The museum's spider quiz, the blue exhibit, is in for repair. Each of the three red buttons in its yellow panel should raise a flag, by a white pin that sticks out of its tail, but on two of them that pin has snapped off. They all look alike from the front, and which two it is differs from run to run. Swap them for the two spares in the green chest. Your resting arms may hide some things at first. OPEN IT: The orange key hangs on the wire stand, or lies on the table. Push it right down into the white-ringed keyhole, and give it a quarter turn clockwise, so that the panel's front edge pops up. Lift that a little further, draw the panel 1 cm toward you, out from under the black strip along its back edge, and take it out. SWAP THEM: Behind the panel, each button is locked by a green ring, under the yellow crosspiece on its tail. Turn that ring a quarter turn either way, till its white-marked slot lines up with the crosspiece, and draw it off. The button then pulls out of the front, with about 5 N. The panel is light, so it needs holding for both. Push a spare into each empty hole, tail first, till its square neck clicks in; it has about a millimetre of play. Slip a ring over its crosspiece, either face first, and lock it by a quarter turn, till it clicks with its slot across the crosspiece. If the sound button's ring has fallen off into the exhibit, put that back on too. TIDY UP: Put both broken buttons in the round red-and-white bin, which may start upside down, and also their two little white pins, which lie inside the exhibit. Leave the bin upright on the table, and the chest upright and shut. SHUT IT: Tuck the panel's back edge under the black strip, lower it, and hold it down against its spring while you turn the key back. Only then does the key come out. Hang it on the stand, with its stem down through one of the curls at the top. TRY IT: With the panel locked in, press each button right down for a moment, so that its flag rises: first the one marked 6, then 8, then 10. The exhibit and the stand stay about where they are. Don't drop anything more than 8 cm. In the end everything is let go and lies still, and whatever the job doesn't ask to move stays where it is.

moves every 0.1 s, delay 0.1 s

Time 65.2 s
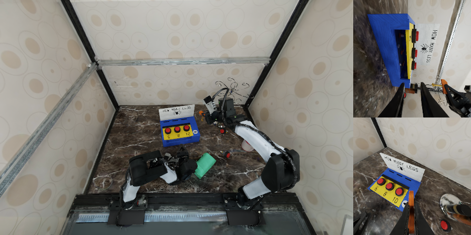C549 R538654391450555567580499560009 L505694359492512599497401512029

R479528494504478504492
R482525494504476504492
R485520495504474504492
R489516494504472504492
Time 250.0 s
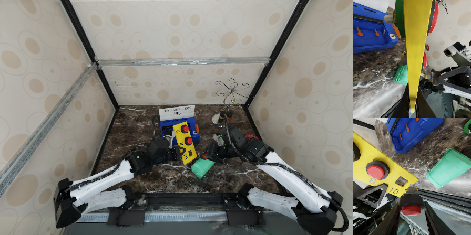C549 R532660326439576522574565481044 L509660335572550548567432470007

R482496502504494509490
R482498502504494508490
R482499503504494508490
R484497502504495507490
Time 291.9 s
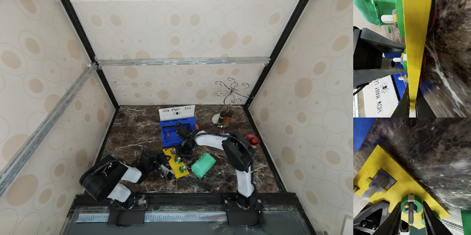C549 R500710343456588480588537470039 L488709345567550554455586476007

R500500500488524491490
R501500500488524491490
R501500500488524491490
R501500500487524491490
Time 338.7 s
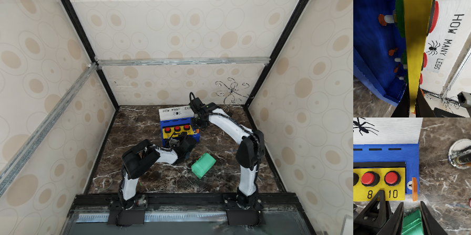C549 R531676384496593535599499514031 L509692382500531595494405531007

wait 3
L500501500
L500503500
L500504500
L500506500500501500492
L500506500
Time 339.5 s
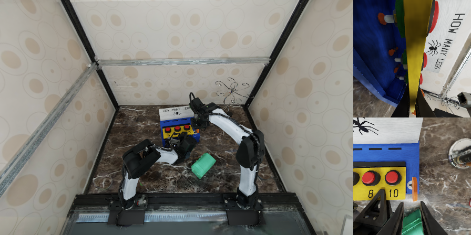C549 R531677383495594535599500514031 L509692382500531595494405531007

L500505499
L499505499
L499505498
L499505498
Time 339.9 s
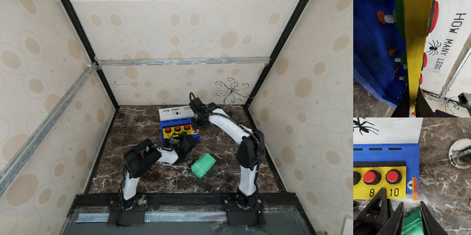C549 R531676383495593535599500514031 L509692383500530595493405530007

L499505497
L499506497
L499505497
L499505497
L499505498
L500503499
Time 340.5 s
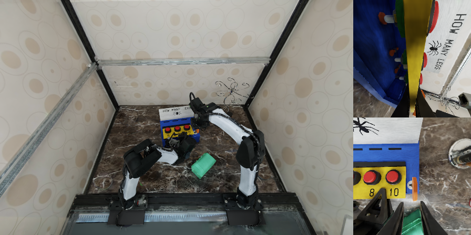C549 R531676383495593535599500514031 L509693383500530595494405530007

L501502499
hold
hold
hold
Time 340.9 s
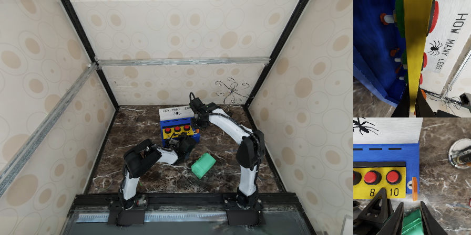C549 R531676383495593535599500514031 L509693382500531595494405531007

L502502498500501501492
L503503497
L504504496501502501492
L503504497
L502504498
L502504498
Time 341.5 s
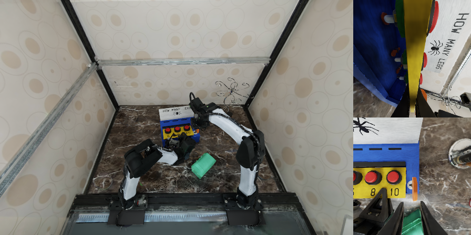C549 R531676383495593535599500514031 L509694382501530595494405530007

L502503498
L502503497
L502504497
L502503497
L502503497
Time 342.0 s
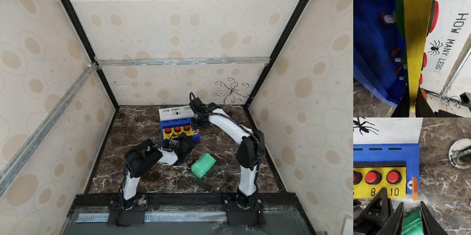C549 R531676383495593535599500514031 L509694382501529596494405529007

L502503498
L502503498
L501503498
L501503498
L501503498
L501503498
L501503498
L501503498
L501503499
L501503499
L500503499
L500503499
L500503499
L500503499
L500502499
L500502499
L500502499
L498504502500500501492
L496505504501500502492
L496508506505500503492
L496510507508500503492
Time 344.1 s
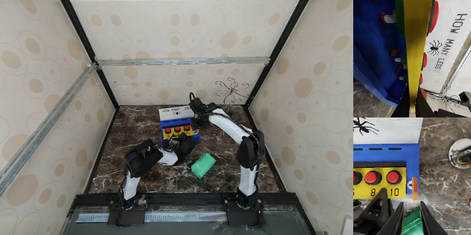C549 R531676383495593535599500514031 L509694382501528596494404528007

L496510506507500504492
L496509505508500503492
L496507507510500501492
L496508507509500502492
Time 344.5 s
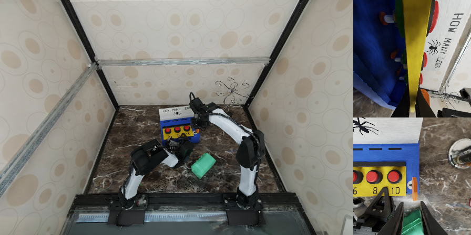C549 R531676383495593535599500514031 L509696383500519598497402519007

L496507507508500502492
L496506508508500501492
L496505508505500501492
L496504507
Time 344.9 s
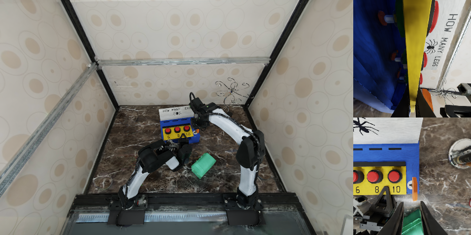C549 R531676383495593535599500514031 L509698383500509600498400509007

L497504507
L497505506
L497505507
L497505507
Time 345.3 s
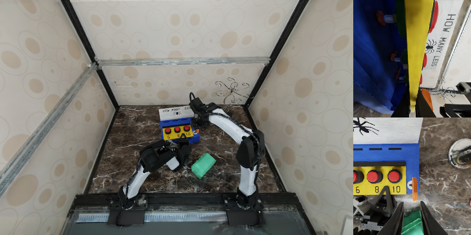C549 R531676383495593535599500514031 L509698383500508600499400508007

L496505507
L497505506
L497505506
L497505506
L498505506
L498505505
L498505505
L498505505
L498505506
L498505505
L498505505
L498505505
L498505507498501501492
L498504508497501500492
L498504509497501500492
L497504510
L497505511499501500492
L497505512500501500492
L497505512
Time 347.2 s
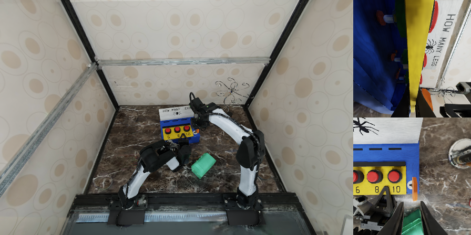C549 R531676383495593535599500514031 L509698383500508600499400508007

L497506512
L497506512
L497506512
L497506512
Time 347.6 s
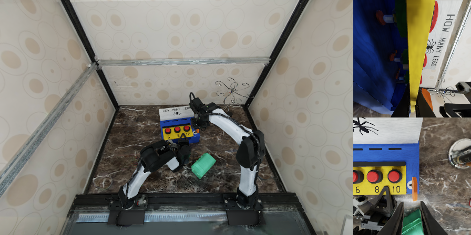C549 R531676383495593535599500514031 L509698383500507600499400507007

L497506512
L497506512
L497506512
L497506512
L497506512
L497506512
L497506512
L497506512
L497506513497501501492
L497505514496501501492
L497505515496501501492
L496505517497501500492
L496506518498501500492
L496506518500501501492
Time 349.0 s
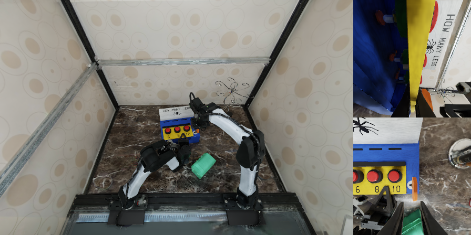C549 R531676383495593535599500514031 L509698383500507600499400507007

L497506515
L497503514
L497503514
L497503514
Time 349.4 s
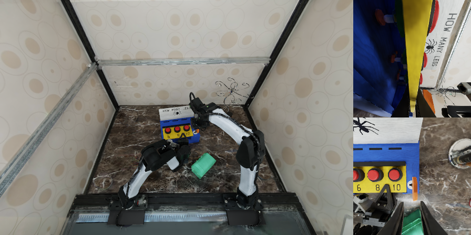C549 R531676383495593535599500514031 L508699385501506600499400506007

L497503514
L497503514
L497502514
L497502514
L497503514
L497503514
L497502514
L497502514
L497502514
L497502514498500500514
L497502514498500500512
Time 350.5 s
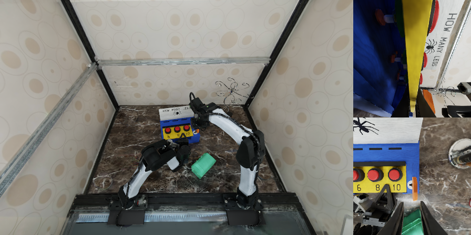C549 R531676383495593535599500514031 L508699385501506600499400506007

L497502514498500499510
L495495511501498497500
L495495510501498497500
L496495509501498497500
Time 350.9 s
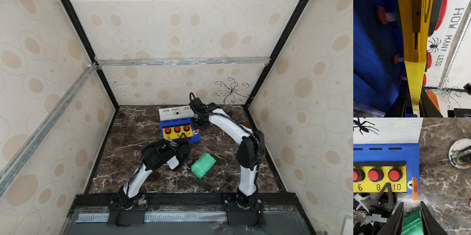C549 R531676383495593535599500514031 L509701386502508600503400508019

L496498509500499497500
L496501508499501498500
L496503508498502498500
L496506507498504499500
L496507507497504499500
L496510507497505499500
L497513506496506499500
L497512505496506499500
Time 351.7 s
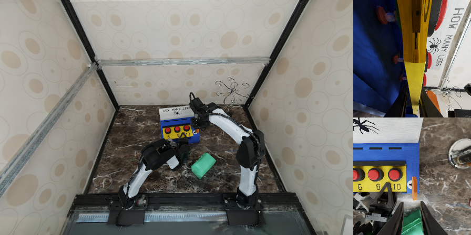C549 R531676383495593535599500514031 L509701386503508600503400508019

L497512505496505499500
L498512504496505500500
L498512504496504500500
L498512504496504500500
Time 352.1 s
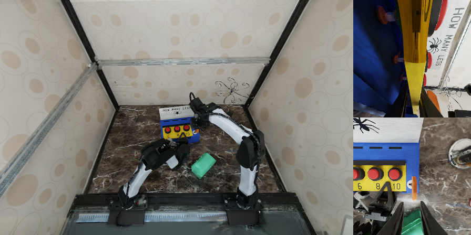C549 R531676383495593535599500514031 L509701386504508600503400508019

L498512504496504499500
L498512504496504499500
L497512504496504499500
L498512504496504499500
L498512504496504499500
L498512504496504499500
L498511504496504499500
L498512504496504499500
R499503501504500500500 L498511504496504499500
R499505502508500501500 L498511504496504499500
R498507504514501502500 L498511504496504499500
R496504508520501503500 L498511504496504499500
R493501514524502504500 L498511504496504499500
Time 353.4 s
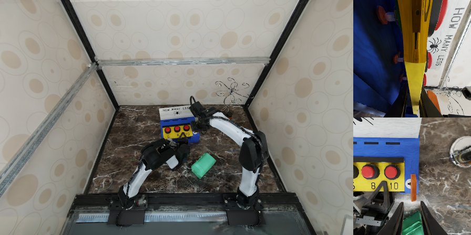C549 R532681381496592539599499514031 L509701386504508600503400508019

R492500519525502505500 L498511504496504499500
R493498523522503505500 L498511504496504499500
R494497524517503504500 L498511504496504499500
R495494523514502504500 L498511504496504499500
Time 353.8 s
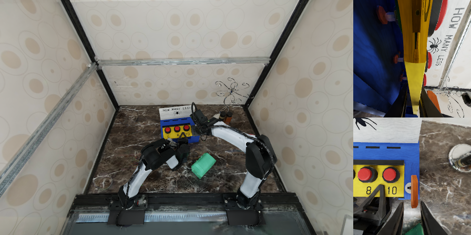C549 R531686382494584553599498514031 L509701386504508600503400508019

R497494518511502503500 L498511504496504499500
R499499514507501501500 L498511504496504499500
R500501513505501500500 L498511504496504499500
R499502513504501500500 L498511504496504499500
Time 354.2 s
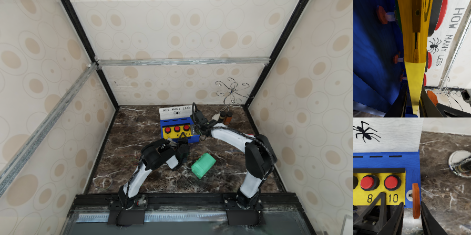C549 R530685386492580560599501513031 L509701386504508600503400508019

R500504511503501499500 L498511504496504499500
R501506509 L498511504496504499500
R502507507 L498511504496504499500
R502507507 L498511504496504499500
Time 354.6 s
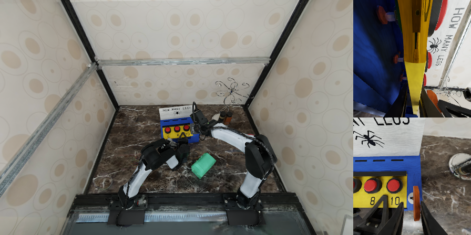C549 R529684387491578562599502513031 L509701386504508600503400508019

R502508506 L498511504496504499500
R503508506 L498511504496504499500
R502507505 L498511504496504499500
R502503504 L498511504496504499500
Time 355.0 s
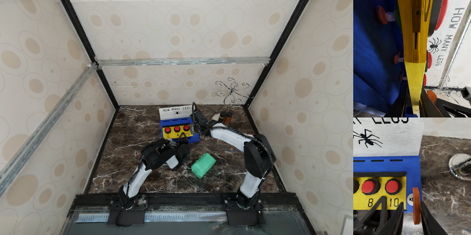C549 R529686388492578562599501512031 L509701386504508600503400508019

R500501502 L498511504496504499500
L498511504496504499500
L498511503496504499500
L498511504496504499500
